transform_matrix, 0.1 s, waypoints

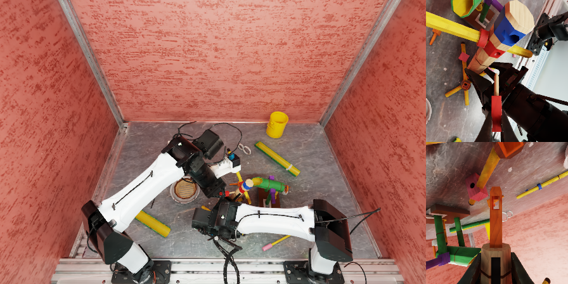R 211 -16 138, 75 -19 -63, 46 83 30, 28. L 184 30 249, -13 -49 -86, -82 -44 37, 9. Camera -116 61 883, 63 -1 -77, 0 -100 1
right matrix: -0.471 0.462 0.752 0.211 0.518 0.834 -0.188 -0.016 -0.714 0.301 -0.632 0.138; gripper: 0.028
left matrix: 0.560 -0.819 -0.128 0.184 -0.754 -0.440 -0.488 0.030 0.343 0.369 -0.864 0.249; gripper: 0.009

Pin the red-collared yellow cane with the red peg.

right matrix: -0.428 0.448 0.785 0.214 0.496 0.843 -0.210 -0.015 -0.756 0.299 -0.583 0.145; gripper: 0.000
left matrix: 0.547 -0.831 -0.102 0.188 -0.737 -0.421 -0.529 0.021 0.396 0.364 -0.843 0.260; gripper: 0.000
